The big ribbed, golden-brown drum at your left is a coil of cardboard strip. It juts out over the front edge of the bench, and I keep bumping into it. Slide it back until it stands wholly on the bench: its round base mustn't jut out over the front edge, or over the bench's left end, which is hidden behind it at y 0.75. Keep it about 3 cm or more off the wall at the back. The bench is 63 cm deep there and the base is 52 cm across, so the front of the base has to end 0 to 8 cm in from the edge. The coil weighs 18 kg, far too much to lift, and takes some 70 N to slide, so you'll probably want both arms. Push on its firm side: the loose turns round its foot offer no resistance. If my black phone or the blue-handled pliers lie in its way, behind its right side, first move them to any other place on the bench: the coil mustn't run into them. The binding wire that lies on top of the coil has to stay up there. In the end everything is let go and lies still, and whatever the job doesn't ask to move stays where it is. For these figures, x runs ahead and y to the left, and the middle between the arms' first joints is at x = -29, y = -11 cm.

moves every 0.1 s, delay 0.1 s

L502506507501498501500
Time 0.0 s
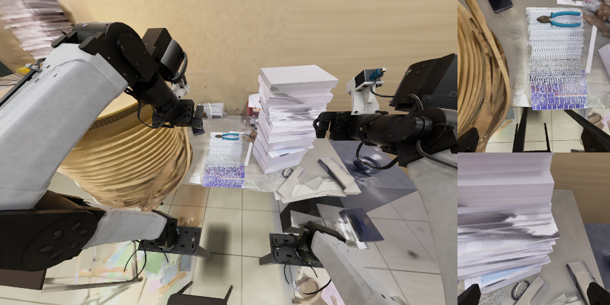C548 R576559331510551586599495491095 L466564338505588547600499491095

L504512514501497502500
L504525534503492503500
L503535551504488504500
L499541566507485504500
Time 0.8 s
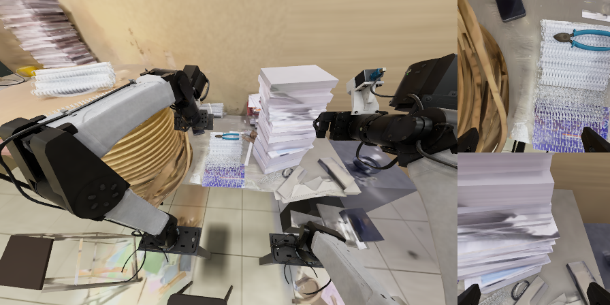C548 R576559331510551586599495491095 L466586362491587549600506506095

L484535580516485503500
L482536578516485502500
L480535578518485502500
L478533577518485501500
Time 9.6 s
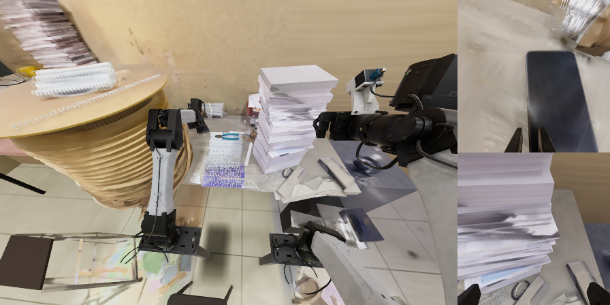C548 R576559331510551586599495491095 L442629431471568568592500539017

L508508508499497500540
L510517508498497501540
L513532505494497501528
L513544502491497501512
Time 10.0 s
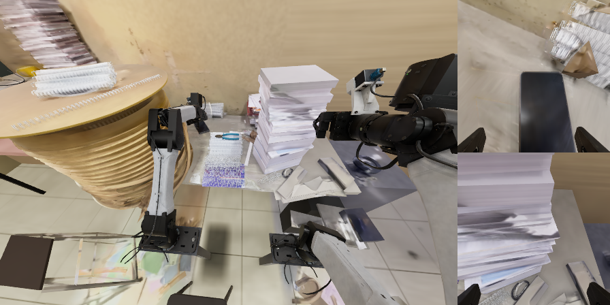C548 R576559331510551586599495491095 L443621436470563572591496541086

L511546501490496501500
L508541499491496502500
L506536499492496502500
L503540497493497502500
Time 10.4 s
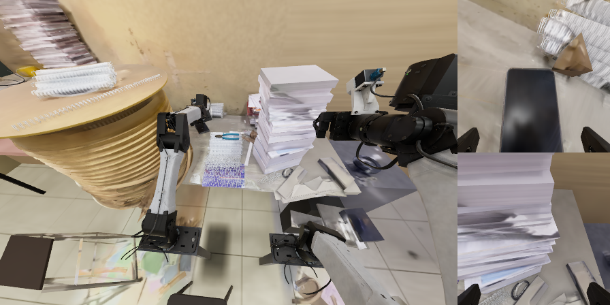C548 R576559331510551586599495491095 L447625439468564570590497544094

L500546497493498502500
L498551495492499502500
L497551497493499502500
L498542498495499501500
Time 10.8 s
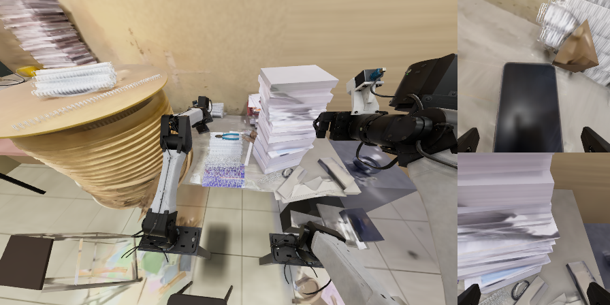C548 R576559331510551586599495491095 L448630439467566568589498545094

L498532499496499501500
L498524499
L498523499
L498525498497500501500
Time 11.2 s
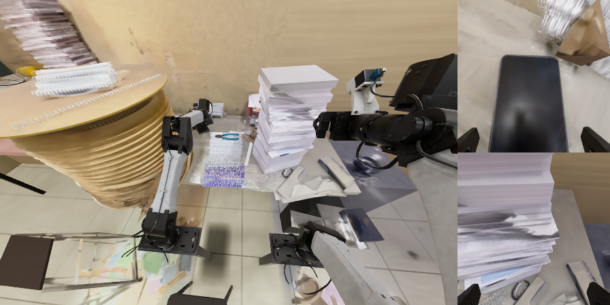C548 R576559331510551586599495491095 L448633439467566567589499545094

L499526498497500501500
L499524497497500501500
L499519497497500501500
L499510497
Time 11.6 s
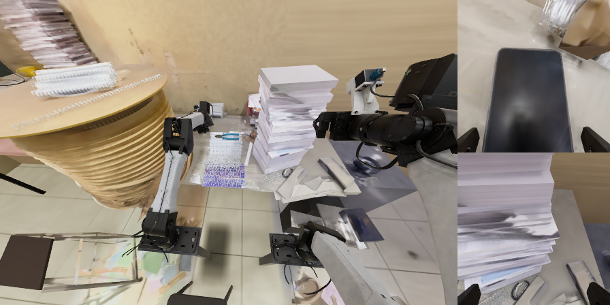C548 R576559331510551586599495491095 L448638439467567566589500545094

L499503499
L500503498
L499503498
L500503498
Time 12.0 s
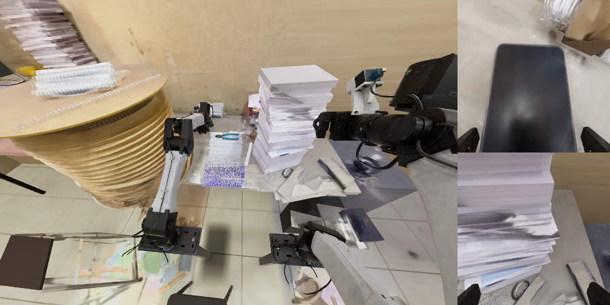C548 R576559331510551586599495491095 L448639439466567566589500546094

L500503498
L500503498
L500503498
L500503498
L501503498
L500503498
L501502498498500500494
L500502498498500500494
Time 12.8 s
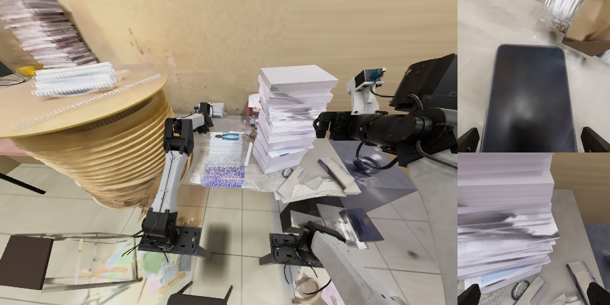C548 R576559331510551586599495491095 L448639439466567566589500546093

L501494496498500500487
L503487495499500500487
L506475491499501499487
L507464487499500499487
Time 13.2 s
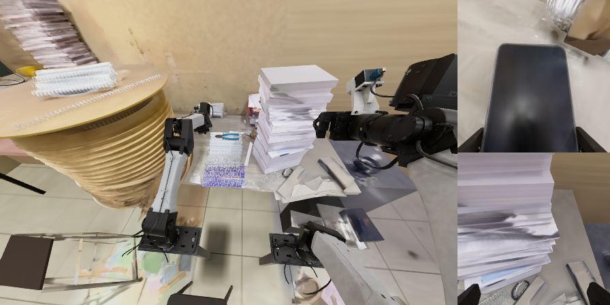C548 R576559331510551586599495491095 L447639439465567566589501546079

L507464488499500499494
L507465494501500499494
L506467500504500499494
L504467503505500499504
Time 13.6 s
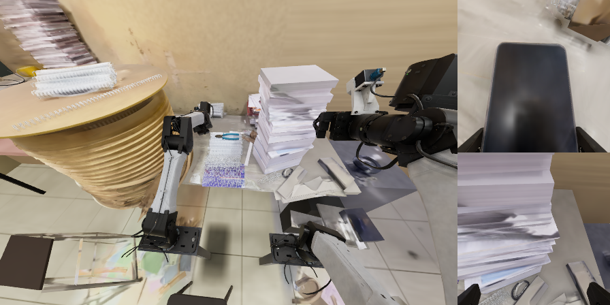C548 R576559331510551586599495491095 L448638435465570562589504546079

L504467503505500499500
L504467504505500499500
L504468505506500499500
L504470508507500499500
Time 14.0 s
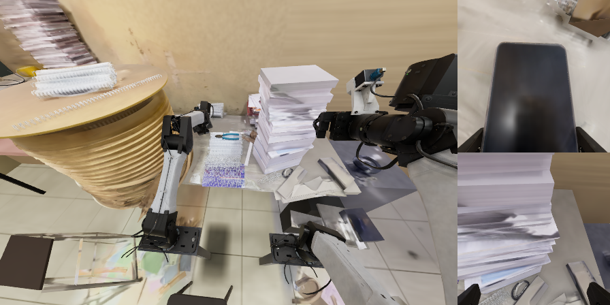C548 R576559331510551586599495491095 L448637433465572560589505545079

L502473510508500499500
L500481509507500499500
L499489508505500499500
L499495506504499500500
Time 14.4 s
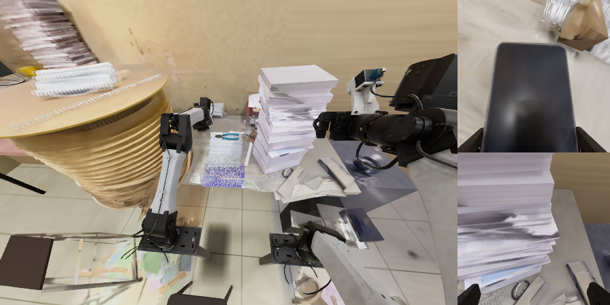C548 R576559331510551586599495491095 L449631434466570563589503545079

L499499504
L499500503
L498501502
L498502501
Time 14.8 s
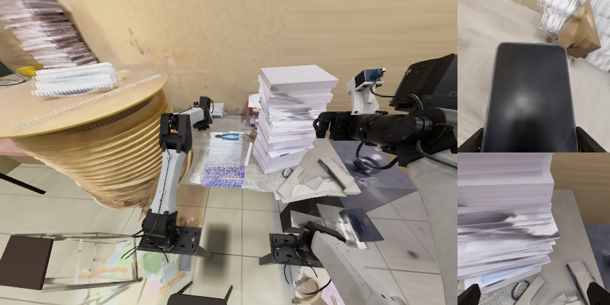C548 R576559331510551586599495491095 L450630435466568565589501545079

L498502500
L498503500
L498503500
L498503499
L499503499
L499503499
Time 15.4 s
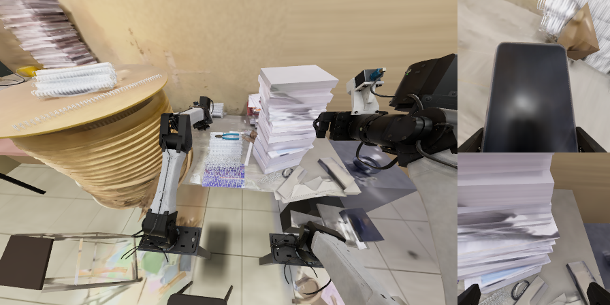C548 R576559331510551586599495491095 L450629436466568565589501546079

L499503500
L500503500
L500503500
L510498498499508500500
L518494495499516500500
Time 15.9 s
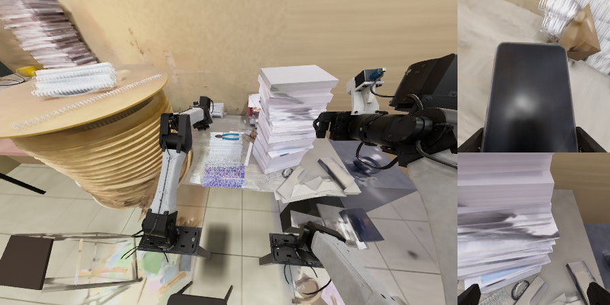C548 R576559331510551586599495491095 L449629436465567565589501546079

L532487492499527500500
L543474492500536499500
L557461498504543498500
L566456501506547497500
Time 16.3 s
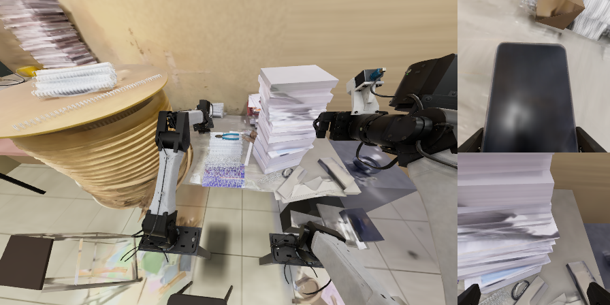C548 R576559331510551586599495491095 L455633431478572566596504527079

L575465501506550497500
L579478497504551497500
L576492498502548498500
L571497501502545498500
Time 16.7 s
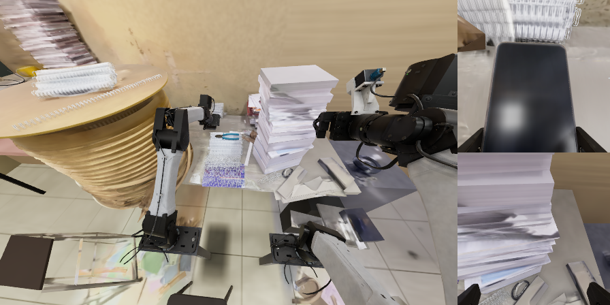C548 R576559331510551586599495491095 L473625432509570571599501486079

L559513514501534498500
L547537518498524499500
L532552511494515499500
L522556500491511500500
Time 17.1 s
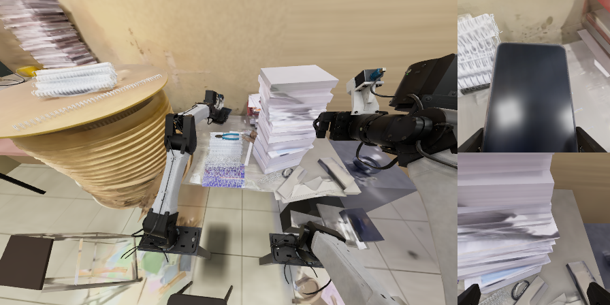C548 R576559331510551586599495491095 L488623441529563572592503460079

L514545492491508499500
L513527493495507498500
L513517495498507498500
L513516497500507497500
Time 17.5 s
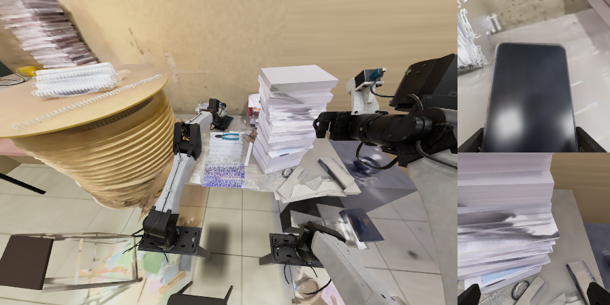C548 R576559331510551586599495491095 L490636441529569566591502458079

L513516497500507497500
L513516497499507497500
L512517495498507497517
L512517494498507498517
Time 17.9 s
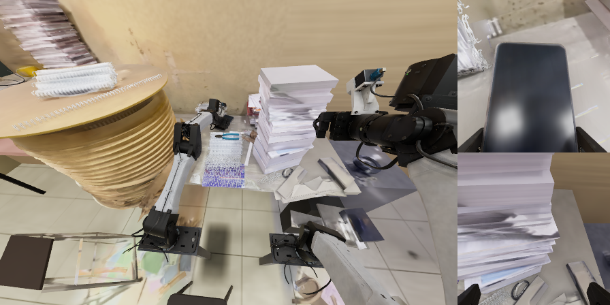C548 R576559331510551586599495491095 L490636441530568567591502458081

L512514494498506498511
L511517492496506498500
L509519490495505499500
L507519491495504499500
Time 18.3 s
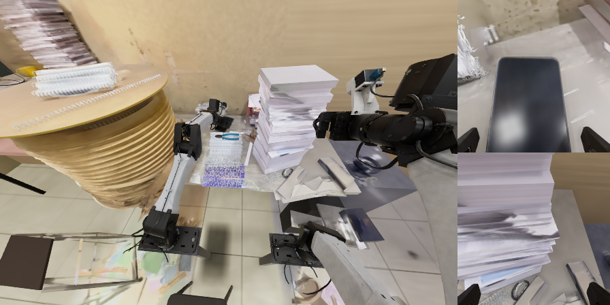C548 R576559331510551586599495491095 L492635442533566568589501455094

L504517492496503500500
L501514494496501500500
L501514494496501500500
L500511495496500500500
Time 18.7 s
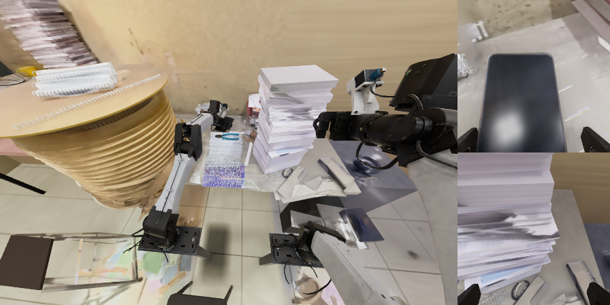C548 R576559331510551586599495491095 L493637441535566566588500453094

L499508496497500500500
L499505497
L499503497
L499503497
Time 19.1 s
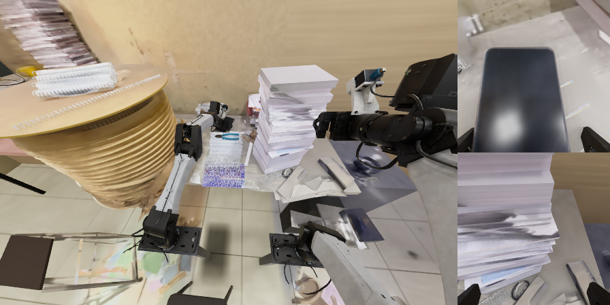C548 R576559331510551586599495491095 L493639441536567565588500452094

L499503497
L499503497
L499503496
L499503496
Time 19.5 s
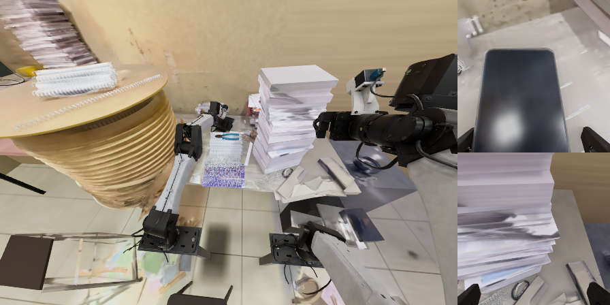C548 R576559331510551586599495491095 L493639441536566566588500452094

L499503497
L499503497
L499502497
L499501498
L499501498
L499502498
L499501498
L499501498
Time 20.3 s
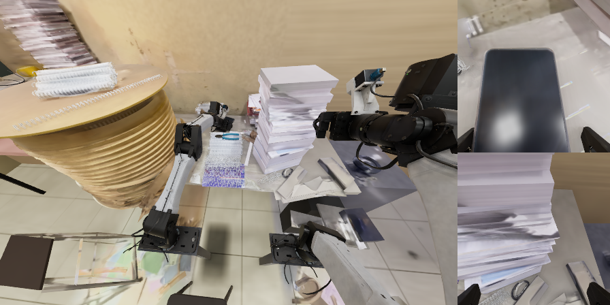C548 R576559331510551586599495491095 L493639441536566566588500452094

L499501498
L499502499
hold
L499502499
hold
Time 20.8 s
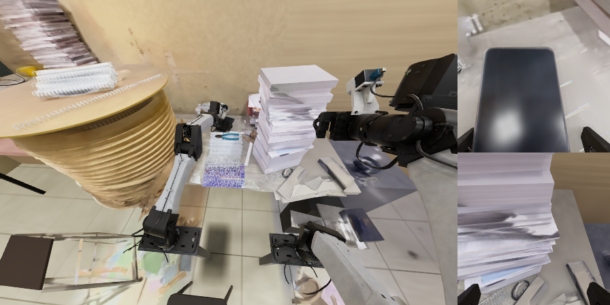C548 R576559331510551586599495491095 L493639441536567565588499452094

hold
L497500501
L495498502
L493481499
L493466497
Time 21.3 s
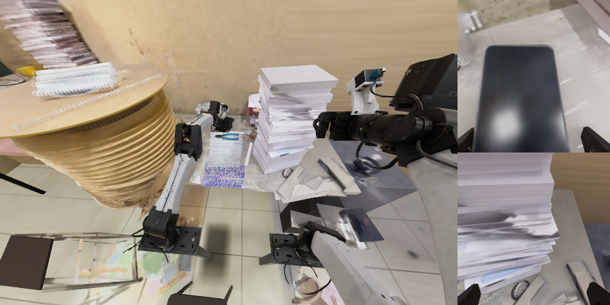C548 R576559331510551586599495491095 L493639440536569564588498452094

R485495494502499506500 L491453487504502506500
R469490488503498512500 L490440481506504511500
R451485486504495520495 L486422474513506517496
R440479483505494526495 L483403475521508521500
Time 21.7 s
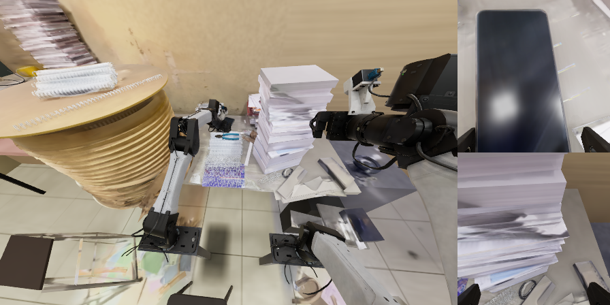C548 R573559331507551586600499493095 L490638430532578554588496453094

R439474488505494530494 L482391471527510524494
R441472493504495532500 L485386473531512525500
R445470497503496533500 L484389474534512525500
R448469502502497533500 L482393474534511525500
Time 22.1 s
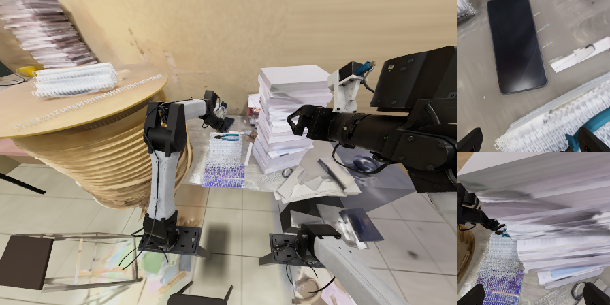C548 R548552326479544587596527510087 L483618408519583553581517444088

R450465505501498533495 L479397472535510524495
R450461507501498533495 L479397471536510524495
R451460510500499533495 L479397469537510523495
R452459512500499533500 L480396468537509523500
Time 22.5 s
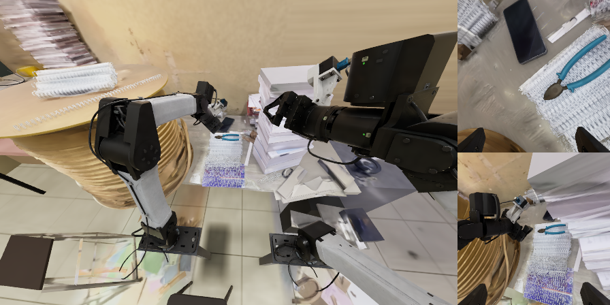C548 R529547326458539582583554517083 L477599389508577563567543439083

R454457521499500532495 L479398466537509523500
R455456528498500531500 L478400463537508523500
R455456536498500531500 L476403459537507523494
R454457539498500530500 L475405456537507522494
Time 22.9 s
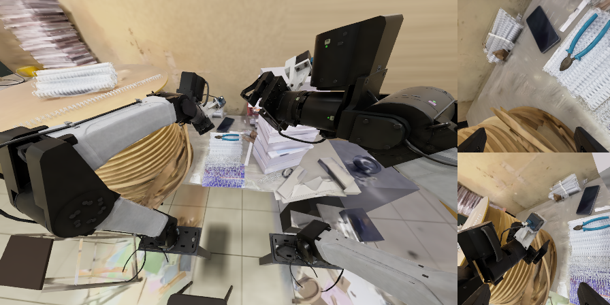C548 R513540333447532579565575514078 L471579371501563577548568444080

R447463543497498530495 L473407453536506522494
R441462544497496530495 L471410450536505522500
R432468543497494531494 L468416449534503521500
R426475540496493530500 L465423449533501520500
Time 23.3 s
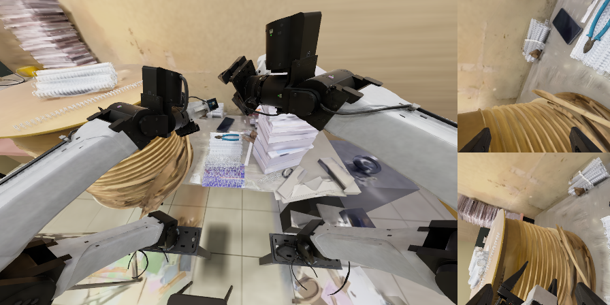C548 R498537347442526577549587507073 L464562354499545589529585457073

R424482531497493529500 L462433454530498518495
R426482526497493528500 L461441458528496516495
R435481519499495526495 L463450465525494514494
R443479516500496524495 L465454469523493511500
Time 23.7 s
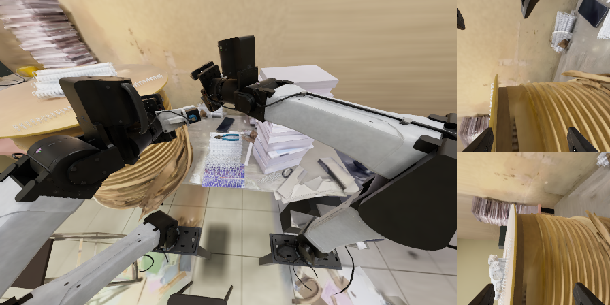C548 R471541361431518570525597500069 L453548335496523597511597477068

R455479511501497521495 L469460475521492509500
R463480509501498519500 L473461478520493507500
R475481507502500515495 L480461483519494504495
R483481505503500512500 L485462487518496503495
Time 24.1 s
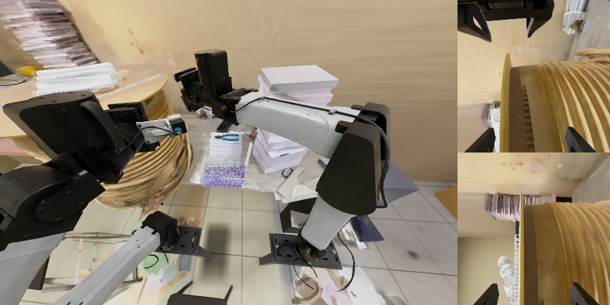C548 R456542364426509567510599497063 L444546328488516598502599485064

R491482503503501508500 L492462491517498501500
R495482502503501506500 L493463493517498500500
R497484501503501505500 L495462494517499499500
R497486501503501504500 L496462494517499499500
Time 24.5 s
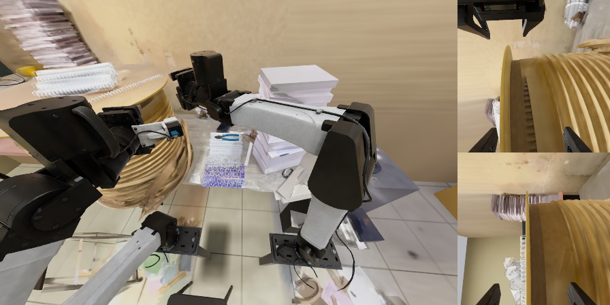C548 R453540365426505567504600497060 L442546326486515598499599485061

R497489501503501503500 L496461494517499498500
R496490501502501503500 L496461495517499498500
R497492500502500503500 L495462496517498498500
R498494500 L497464498515499497500
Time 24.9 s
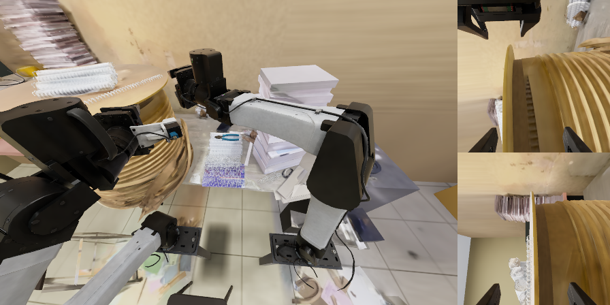C548 R453539365426503567503600498060 L442546326486513598498599487061

R500498500 L498469499513499497500
L498474499511499497500
L499478499509499497500
L499482499507500497500
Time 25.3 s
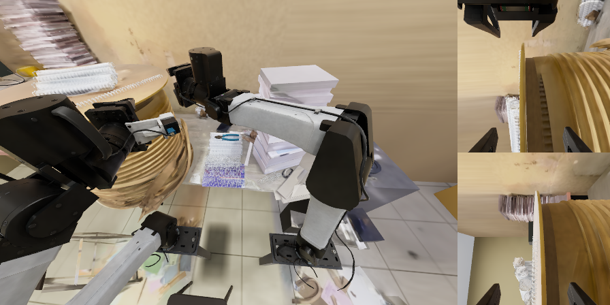C548 R452537365426501567500600500060 L442541325486505599498600494061

L499487499505500498500
R500502501 L500494500
hold
L502502501
